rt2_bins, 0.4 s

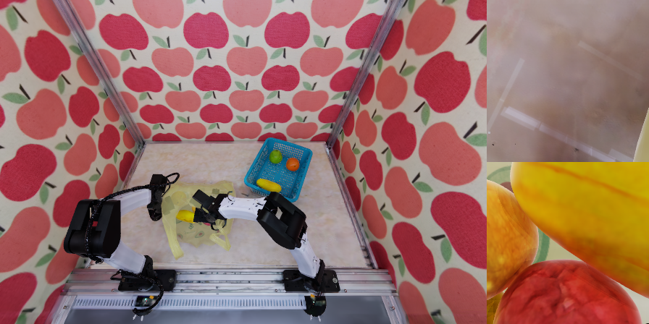R 237 100 40, 24 29 -93, -2 -95 -30, 93. L 276 310 19, 17 8 -98, 49 -87 1, 5. Camera -129 -59 879, 64 1 -77, 0 -100 -1

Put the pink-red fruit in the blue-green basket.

0 129 129 125 128 128 128 16 128 128 128 128 128 128 249
